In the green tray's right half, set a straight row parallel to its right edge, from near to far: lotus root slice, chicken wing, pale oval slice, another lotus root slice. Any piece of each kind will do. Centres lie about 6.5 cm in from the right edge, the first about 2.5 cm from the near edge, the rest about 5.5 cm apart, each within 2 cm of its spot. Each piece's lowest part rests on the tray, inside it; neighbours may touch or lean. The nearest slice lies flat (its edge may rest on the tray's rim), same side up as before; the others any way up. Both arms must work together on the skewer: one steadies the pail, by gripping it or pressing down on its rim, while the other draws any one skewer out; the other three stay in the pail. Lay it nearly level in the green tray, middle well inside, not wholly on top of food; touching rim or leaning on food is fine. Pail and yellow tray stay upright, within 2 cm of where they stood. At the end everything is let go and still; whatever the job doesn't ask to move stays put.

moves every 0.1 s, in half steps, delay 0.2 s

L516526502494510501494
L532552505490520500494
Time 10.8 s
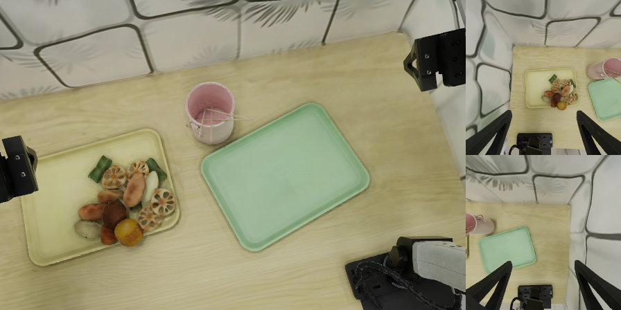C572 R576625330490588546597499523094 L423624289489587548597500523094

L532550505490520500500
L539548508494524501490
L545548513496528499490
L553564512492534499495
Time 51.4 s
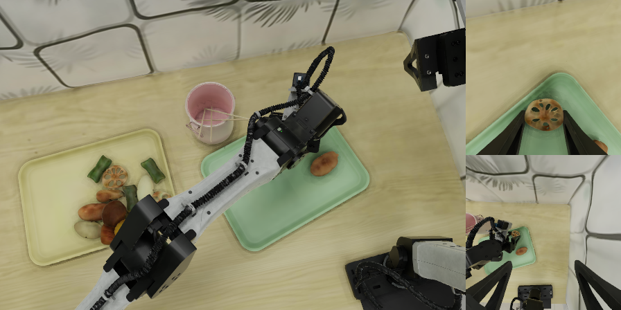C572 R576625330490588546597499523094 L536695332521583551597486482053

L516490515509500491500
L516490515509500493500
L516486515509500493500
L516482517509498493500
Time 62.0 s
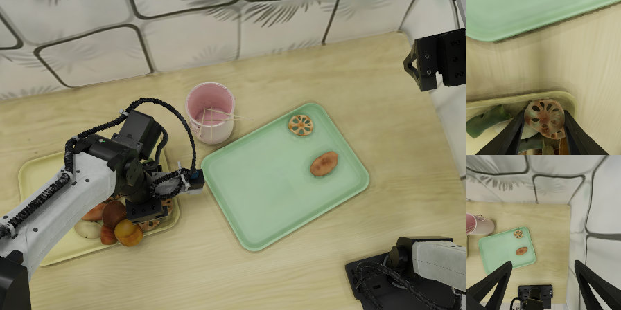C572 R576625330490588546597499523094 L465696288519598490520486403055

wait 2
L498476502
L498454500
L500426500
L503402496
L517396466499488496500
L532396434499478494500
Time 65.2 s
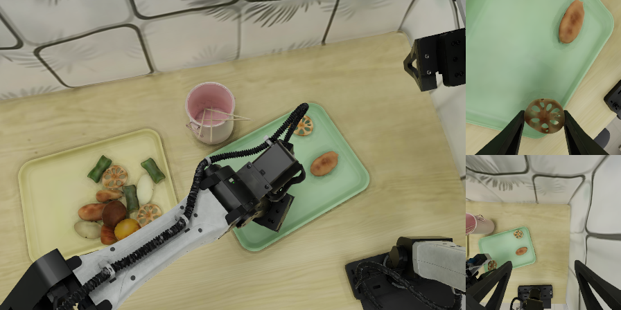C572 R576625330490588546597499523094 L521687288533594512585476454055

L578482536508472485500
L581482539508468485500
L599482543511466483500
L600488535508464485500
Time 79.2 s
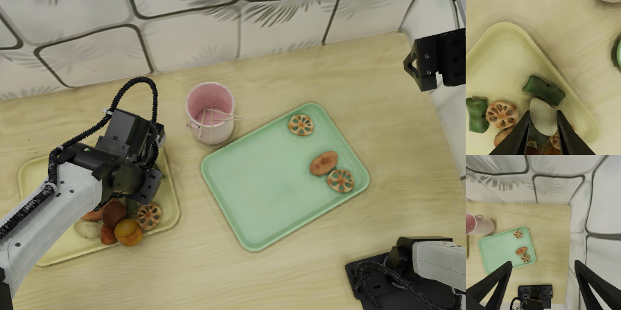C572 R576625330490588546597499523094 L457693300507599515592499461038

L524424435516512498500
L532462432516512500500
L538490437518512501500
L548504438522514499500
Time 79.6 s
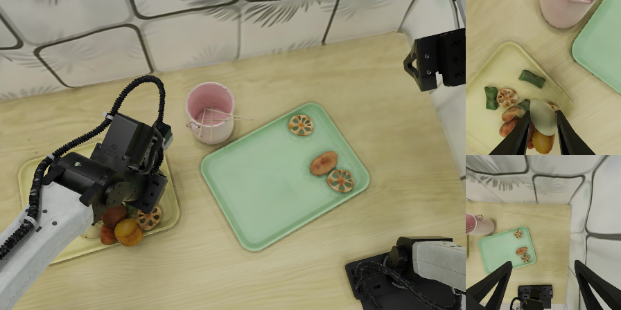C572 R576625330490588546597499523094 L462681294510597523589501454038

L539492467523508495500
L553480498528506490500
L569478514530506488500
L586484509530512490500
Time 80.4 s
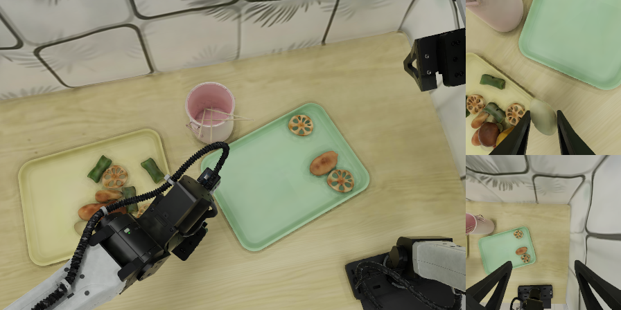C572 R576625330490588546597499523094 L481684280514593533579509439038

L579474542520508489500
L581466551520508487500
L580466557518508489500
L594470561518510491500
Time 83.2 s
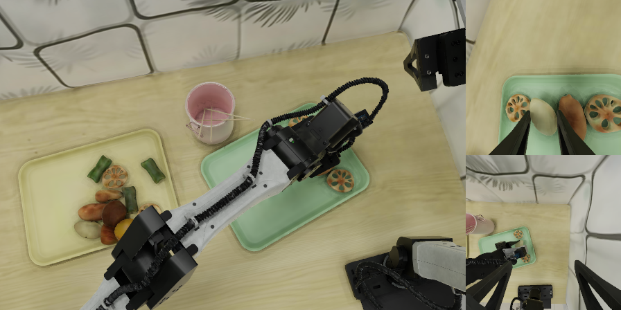C572 R576625330490588546597499523094 L547691320537584540548519414038

L496506514499506496500
L496512514
L496510516
L496510516
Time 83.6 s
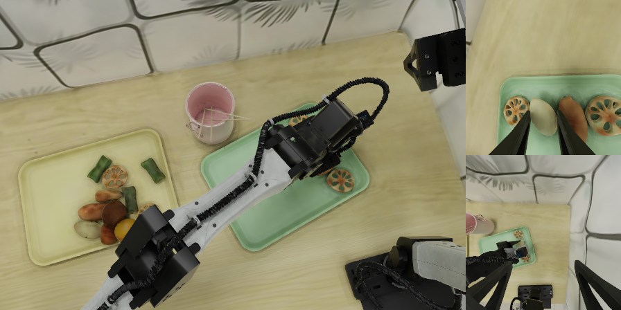C572 R576625330490588546597499523094 L547692320537585539547519414038

L499504518501502494500
L501498520503502492500
L501496520503502492500
L501496520503502492500
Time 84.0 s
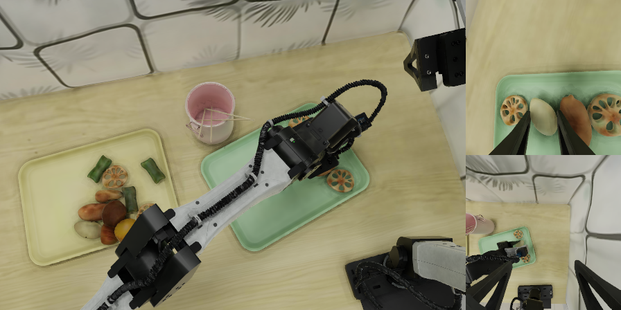C572 R576625330490588546597499523094 L547694320536586538546519413038

L500494516501502494500
L500496512501502496514
L503498505500502498507
L506498499
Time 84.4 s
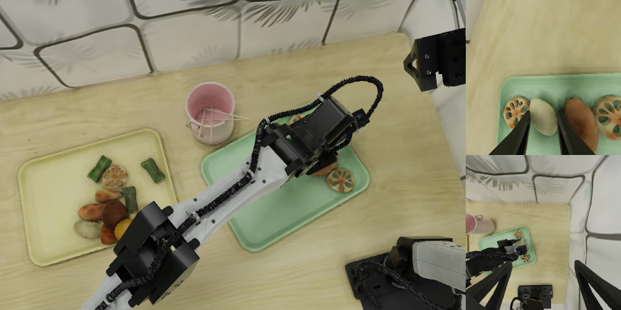C572 R576625330490588546597499523094 L546694322538584538547519413040

L507498497
L505498497
L504496499
L504496499
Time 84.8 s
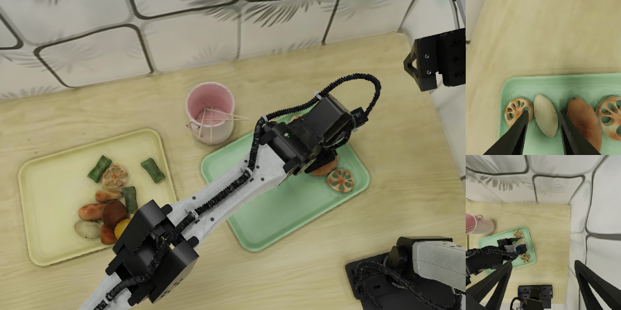C572 R576625330490588546597499523094 L546694322538584538546518413045

L504496499
L502494500
L502494500
L500496500
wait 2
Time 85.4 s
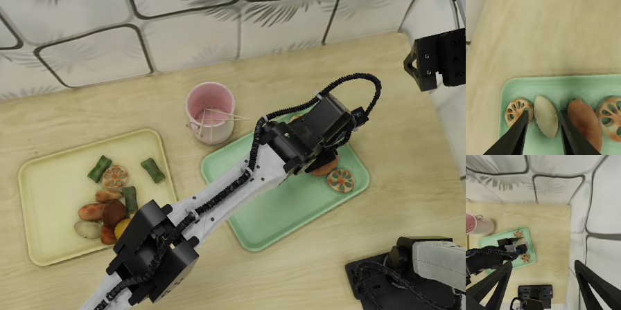C572 R576625330490588546597499523094 L546694323539584538546518413045

hold
L491478493
L482458485
L479430479498498500500
L479398477498496498500
L483368479499494494500
L479358466494486489500
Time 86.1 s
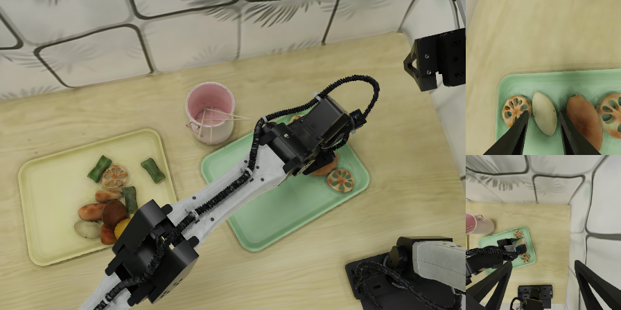C572 R576625330490588546597499523094 L545694321537586537546518413045

L471360449486476484500
L468384443484474485500
L464398432476470486500
L461414425472468486500
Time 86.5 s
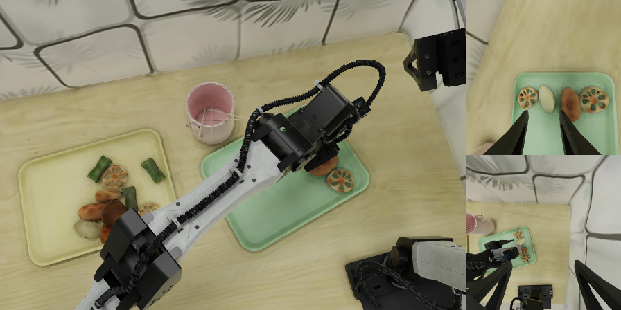C572 R576625330490588546597499523094 L543679319538585537552514416045

L464442432473472490500
L456438433471470490500
L451426436470466485500
L439418434464462484500
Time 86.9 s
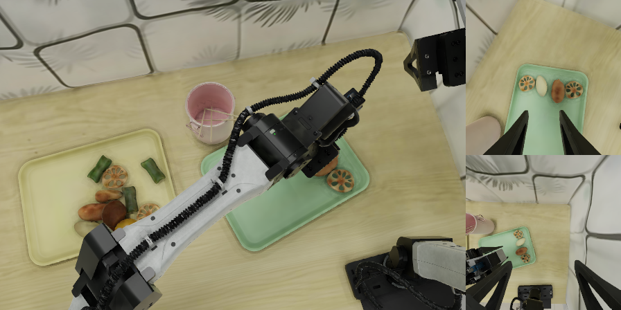C572 R576625330490588546597499523094 L539669313539586535564502423045

L433412437462458482500
L425416448463456480500
L418428455460456482500
R475510504500490500495 L408438468458456484500
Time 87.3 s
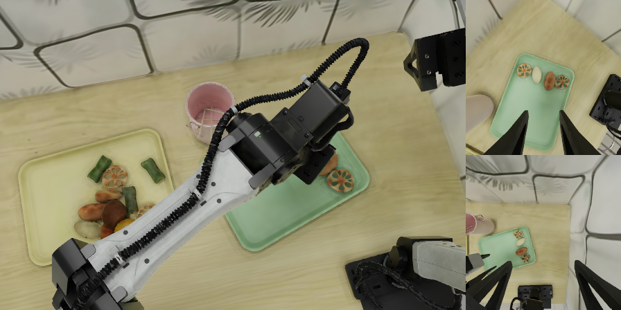C572 R576625330490588546597499523094 L534659306540587529575487435045

R450522509500478500495 L407444476458456484500
R427532513500468500490 L408452478460460486500
R418538518502464500492 L414456477462464486500
R428530522504468503500 L427460475468470487500
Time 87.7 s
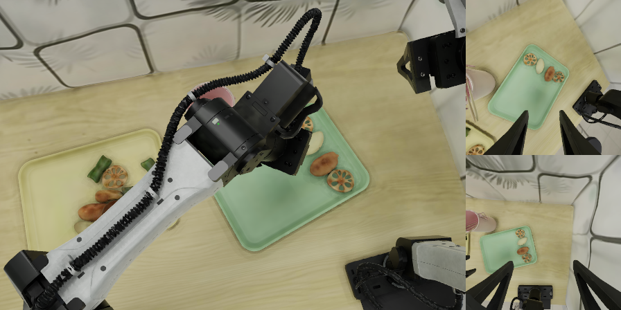C572 R572627330487589545596499529088 L524651305543587523584470455045

R423532525504466503492 L429462477468472487500
R419534528504464503493 L426460479468472487500
R419534526502464502500 L432462482470474487500
R418536524501462504492 L430458483472472488500
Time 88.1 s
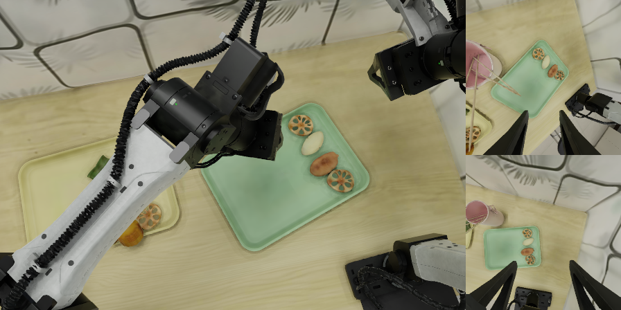C572 R561632331481589542590499544077 L514648306545587518588460474045

R416536524503462505492 L430452483472472486500
R420534520501464504495 L436448480474474484500
R416536522501462504492 L436446480474474484495
R414538521501460504492 L438446481474472482495
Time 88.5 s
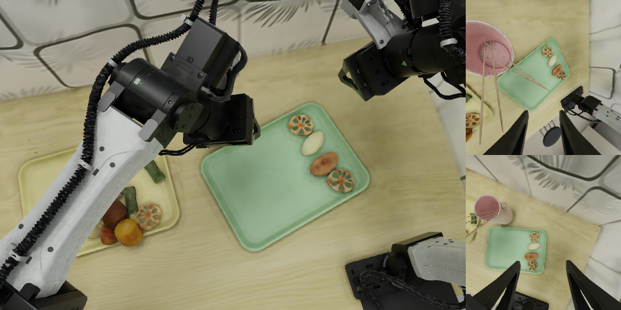C572 R549637334473589538580499559069 L505647309547587512588453493045

R418536518501462504500 L447448478476476484500
R414538517501462504492 L447454478476474484500
R410538517501460504492 L449458476474474484500
R417534516501462504500 L453462475474474484500
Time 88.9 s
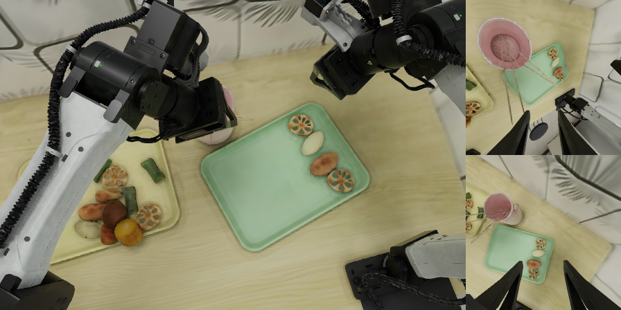C572 R538642336467589532569499572059 L497645312551586509585448510040

R412532517503460507492 L453466475474474484495
R410524521505460507493 L454472471472472484495
R412516521505462509500 L458478469472474486495
R408518521505460509492 L460486470470472485494
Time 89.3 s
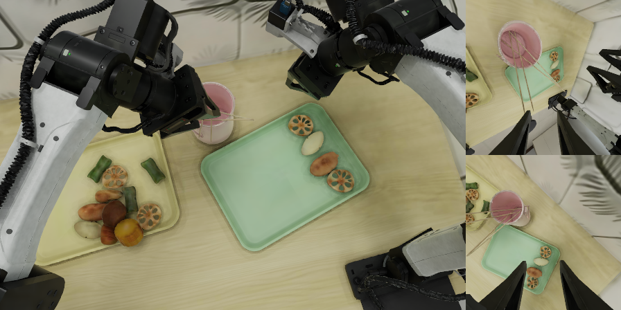C572 R527650337463590524556501583049 L491643314555583508579445526037

R406520518505458509492 L464490472470472485495
R413520515505460507500 L468492471472474486500
R415522512503462507492 L471490475476474486500
R424520509503464507492 L477486478480476485500
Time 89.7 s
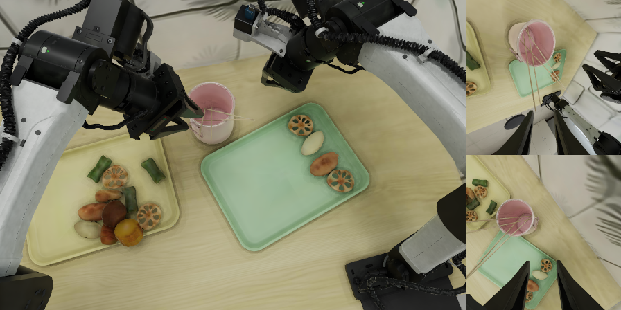C572 R515654341458589517540501592040 L485645314558581505572446544030

R428516509501468508500 L481484479482478485500
R436516507501470506500 L485482482486480486500
R451510501499476506500 L489480482490484488500
R460510498499480506495 L491480482491486491495
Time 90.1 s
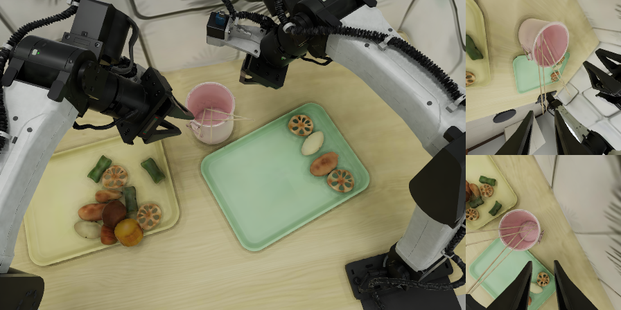C572 R505658343455589512526500597033 L482648313561579503564448557030

R464510495497482506495 L491480480491486491495
R464512495497484504500 L489482480491488491500
R464514495495484503500 L489482480493488491500
R467514493495484503500 L489482480493488491500
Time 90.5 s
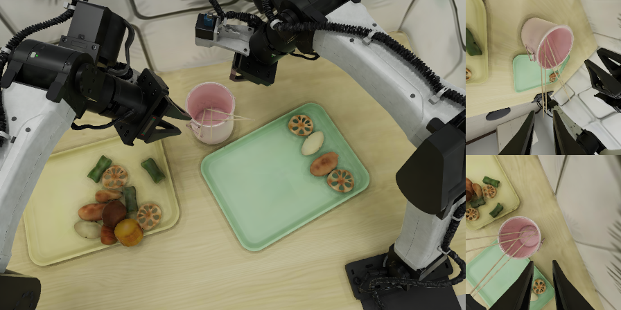C572 R501659344454588510519499598028 L481649314563578503559450563026

R469514493495484503500 L489482480493488493500
R471514492494484501500 L491480480493490493500
R475512488494488501500 L491478480495492493500
R482510485494490501500 L491478478497494493500
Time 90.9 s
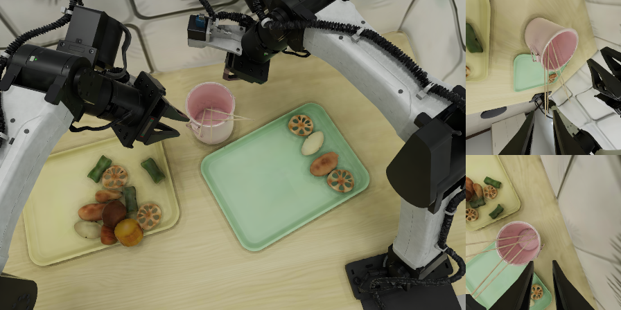C572 R498660345452588509515498599028 L480650314564577503555451567026

R489512482492492501500 L493478479497494493500
R490510484492492501500 L493476479499496494500
R490510484492492501500 L493474479499496494500
R490510484492494501500 L494476483
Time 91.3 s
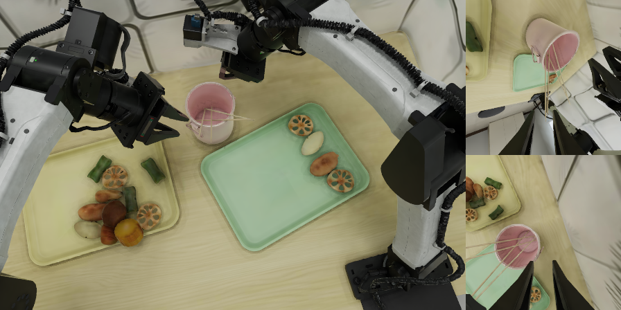C572 R496660346452587508513497599028 L480651314564577504554452569026

R490510486492494501500 L496486489
R494508489494496499500 L499500492
R497504495 L499508494
L499508496
